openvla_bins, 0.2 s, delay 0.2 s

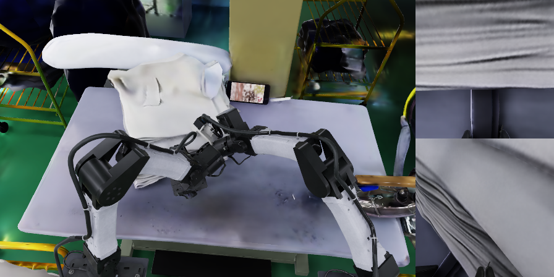R -37 62 1126, -77 31 56, 46 -34 82, 0. L -70 143 1104, -16 19 97, 95 -24 20, 20. Camera 948, -1 -65 -76

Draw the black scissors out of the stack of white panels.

128 128 128 128 128 128 0 129 133 125 128 128 128 0
